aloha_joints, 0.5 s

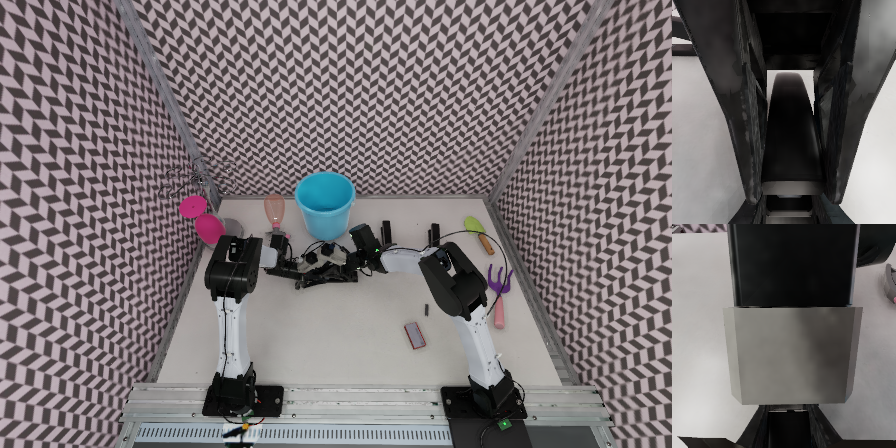R joints 36 130 84 0 -43 -35, 365 106 51, 0 85 -53, 100 -1 -1, 28. L joints -5 128 66 -15 67 75, 366 113 12, 0 -92 -38, -100 0 2, 31. Camera -120 53 885, 64 2 -77, 1 -100 -2
[-0.091, 2.227, 1.153, -0.255, 1.167, 1.309, 0.34, 0.632, 2.266, 1.459, 0.003, -0.749, -0.617, 0.30]

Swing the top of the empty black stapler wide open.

[-0.093, 2.226, 1.154, -0.261, 1.160, 1.308, 0.20, 0.602, 2.150, 1.463, -0.166, -0.757, -0.665, 0.26]
